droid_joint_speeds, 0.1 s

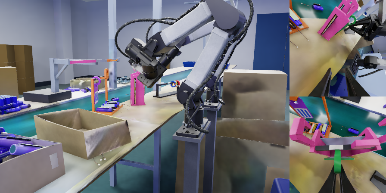R joints 13 66 42 -26 -9 -11, 301 -122 135, 59 31 -75, 46 -89 -1, 10. L joints -10 62 32 -27 49 -3, 215 55 130, 23 -81 -55, -47 -58 66, 34. Camera -165 1025 258, 39 -90 -18, -92 -39 0

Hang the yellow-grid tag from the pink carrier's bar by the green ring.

[-0.02, 0.00, 0.01, 0.00, -0.02, -0.02, 1.00, 0.00, 0.00, 0.00, 0.00, 0.00, 0.00, 0.62]
